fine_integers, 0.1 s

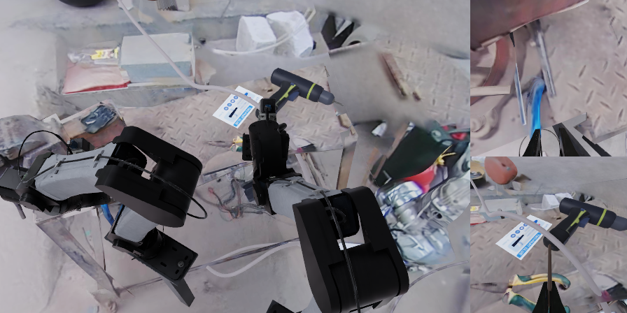R 350 100 107, 79 44 -43, 49 -87 1, 3. L 47 366 53, 52 22 -83, 57 -81 15, 20. Camera -104 -88 771, 45 27 -85, 51 -86 0
35048,10023,10743,-23719,-6242,-15078,296,4711,36609,5252,-28043,-9615,-9107,2043

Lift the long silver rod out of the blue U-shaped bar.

35046,9997,10728,-23729,-6242,-15077,0,3401,38279,6377,-27390,-8311,-10011,1970
